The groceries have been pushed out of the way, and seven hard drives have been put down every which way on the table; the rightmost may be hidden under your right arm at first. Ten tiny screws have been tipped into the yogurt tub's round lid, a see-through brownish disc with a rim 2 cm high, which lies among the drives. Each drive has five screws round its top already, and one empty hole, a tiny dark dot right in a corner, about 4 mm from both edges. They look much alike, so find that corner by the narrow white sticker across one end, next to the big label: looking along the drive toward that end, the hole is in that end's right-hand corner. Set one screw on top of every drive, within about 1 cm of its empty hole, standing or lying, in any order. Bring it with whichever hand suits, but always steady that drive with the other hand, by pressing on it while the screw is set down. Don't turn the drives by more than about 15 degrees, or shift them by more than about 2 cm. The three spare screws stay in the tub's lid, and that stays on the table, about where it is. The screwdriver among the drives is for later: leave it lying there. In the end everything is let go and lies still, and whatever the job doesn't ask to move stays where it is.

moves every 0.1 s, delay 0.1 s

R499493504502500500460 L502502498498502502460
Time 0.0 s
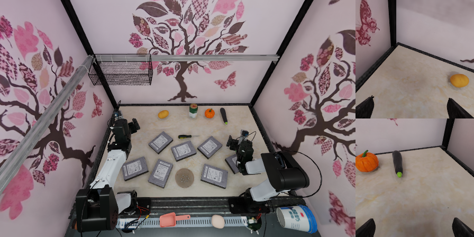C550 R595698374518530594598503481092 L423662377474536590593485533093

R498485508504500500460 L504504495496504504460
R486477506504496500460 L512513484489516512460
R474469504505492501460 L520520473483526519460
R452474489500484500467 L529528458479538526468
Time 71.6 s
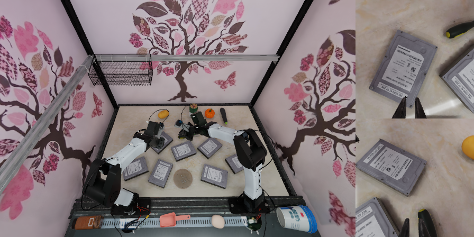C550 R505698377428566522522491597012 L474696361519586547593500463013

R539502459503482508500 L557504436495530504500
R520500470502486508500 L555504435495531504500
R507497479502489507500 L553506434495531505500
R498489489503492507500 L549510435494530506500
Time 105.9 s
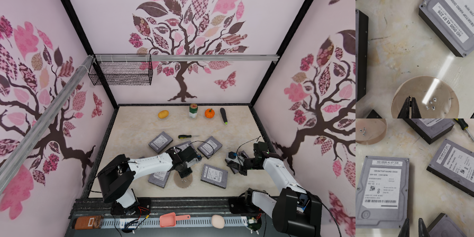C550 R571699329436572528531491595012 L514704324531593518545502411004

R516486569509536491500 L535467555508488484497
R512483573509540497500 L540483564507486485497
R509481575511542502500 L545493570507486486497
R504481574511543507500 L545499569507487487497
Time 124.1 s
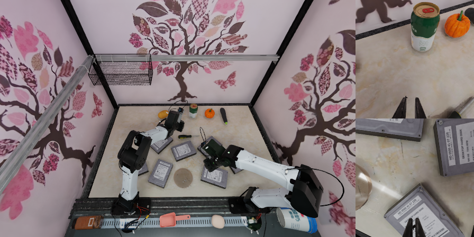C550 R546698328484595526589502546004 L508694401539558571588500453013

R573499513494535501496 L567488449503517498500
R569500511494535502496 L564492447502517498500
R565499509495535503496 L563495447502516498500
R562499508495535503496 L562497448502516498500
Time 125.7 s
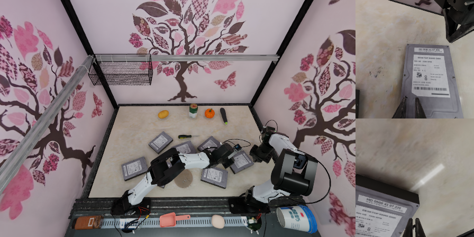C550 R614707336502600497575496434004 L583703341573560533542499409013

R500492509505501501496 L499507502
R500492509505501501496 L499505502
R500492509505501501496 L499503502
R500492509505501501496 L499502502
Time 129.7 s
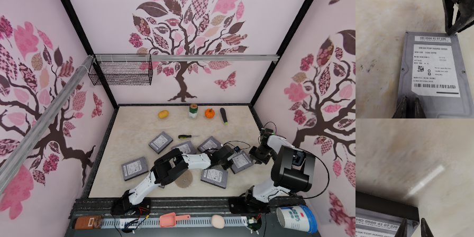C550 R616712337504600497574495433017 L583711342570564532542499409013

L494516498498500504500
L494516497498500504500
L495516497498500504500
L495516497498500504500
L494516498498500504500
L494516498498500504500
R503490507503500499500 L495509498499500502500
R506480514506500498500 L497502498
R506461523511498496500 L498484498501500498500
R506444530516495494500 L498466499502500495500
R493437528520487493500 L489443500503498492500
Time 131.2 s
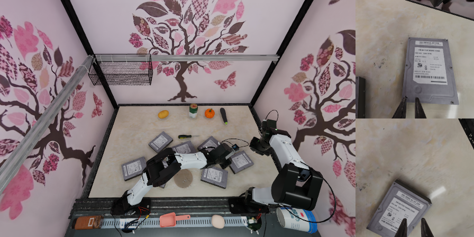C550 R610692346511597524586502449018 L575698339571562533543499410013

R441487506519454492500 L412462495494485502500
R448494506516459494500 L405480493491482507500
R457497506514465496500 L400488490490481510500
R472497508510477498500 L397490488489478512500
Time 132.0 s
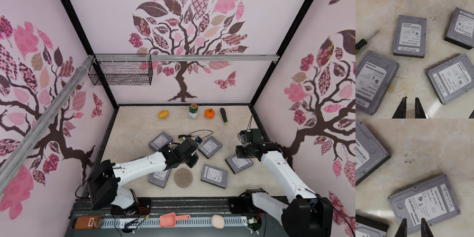C550 R589692342500591541600498504018 L520682334548577543572493431013

R494492509506496502500 L388501479485465518500
R494492508506497502500 L389500476488464515500
R494492508506497502500 L391499473490464513500
R495493507505497501500 L406500474494469509500
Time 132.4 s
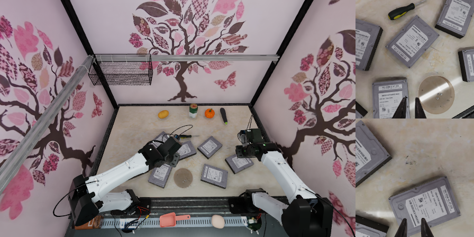C550 R589691343500590543600498505018 L491679331524586544591496459013

R496495505503498501500 L421501476497474506500
R498498503 L445505480498482505500
R499498502 L463506485498488504500
L478506491498493504500
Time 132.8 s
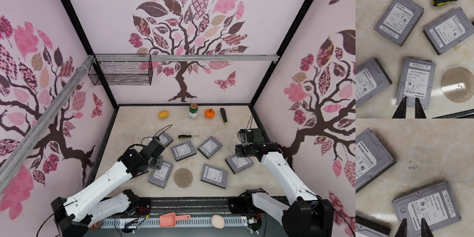C550 R587690344498589546600499507018 L471677326511588546598497481013

L484506494499495503500
L487505494500497503500
L488504495500497503500
L488504495500497503500
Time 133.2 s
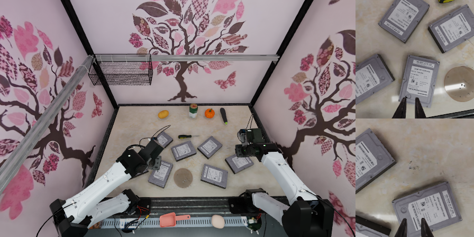C550 R587690345498589546600499507018 L469678325510589545599498484013

L488503495500497503500
L490503496500498502500
L493501497
L496501499
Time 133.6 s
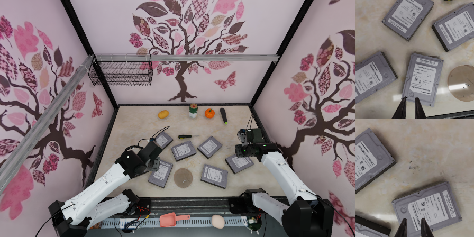C550 R587690345498589546600499507018 L467678324507589545599499485013

hold
hold
hold
hold
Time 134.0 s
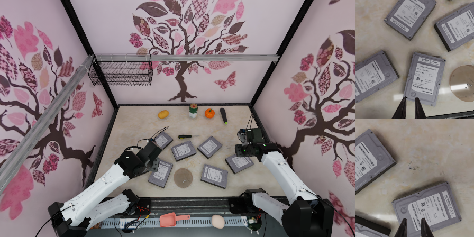C550 R587690345498589546600499507018 L466678323506589545599500486013

hold
hold
hold
hold
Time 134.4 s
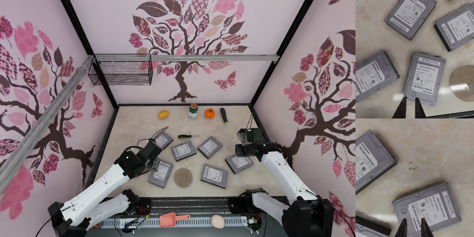C550 R587690345498589546600499507018 L466679323506589545599500486013

hold
hold
hold
hold
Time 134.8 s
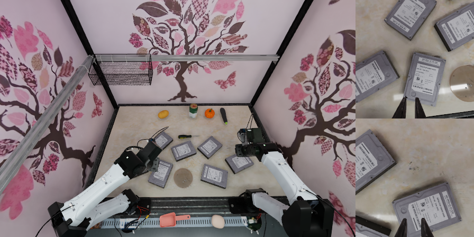C550 R587690345498589546600499507018 L466679323506589545599500486013

hold
hold
hold
hold
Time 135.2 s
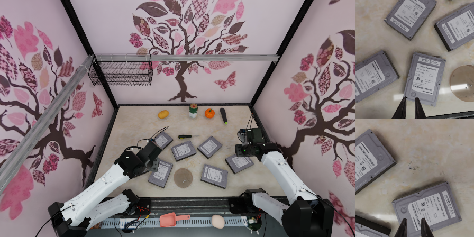C550 R587690345498589546600499507018 L466679323506589545599500486013

done
